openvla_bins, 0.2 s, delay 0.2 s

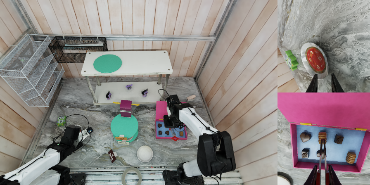R 189 198 867, -2 49 87, 100 -3 4, 19. L -378 269 869, -23 3 97, 51 85 10, 22. Camera 882, 1 -63 -78

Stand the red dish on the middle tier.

128 128 128 128 128 128 36 128 126 130 129 130 129 64
